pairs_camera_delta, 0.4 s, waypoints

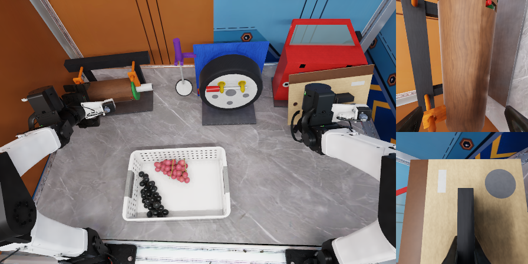R 405 -101 699, 64 -45 63, 15 87 47, 16. L -354 -111 758, 12 -51 85, 11 86 50, 98. Camera 720, -6 -50 -86

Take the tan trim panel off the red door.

R: position x=+13 y=+103 z=-3 rotation rx=-37.1 ry=+0.2 rz=-8.5 grip=-16 | L: position x=+0 y=+1 z=+0 rotation rx=+0.0 ry=-0.2 rz=-0.1 grip=+1
